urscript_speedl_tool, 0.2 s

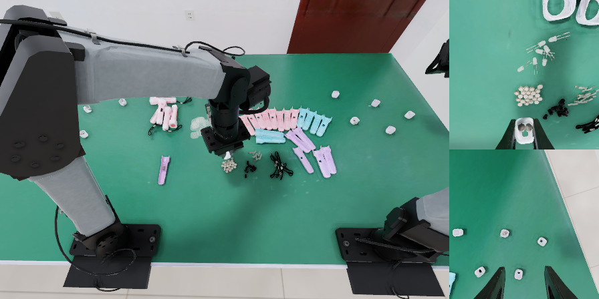R 553 345 450, 15 88 46, 95 1 -32, 43. L -5 458 276, 0 100 -2, 93 0 37, 19. Camera 522, -2 85 53, 100 2 0

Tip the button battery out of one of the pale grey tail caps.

speedl(in_tool([0.000, 0.000, 0.000, 0.00, 0.00, 0.00]), a=5) # right
rq_move(135) # right
speedl(in_tool([-0.026, 0.022, 0.027, -0.02, -0.42, -0.20]), a=5) # left
rq_move(212) # left
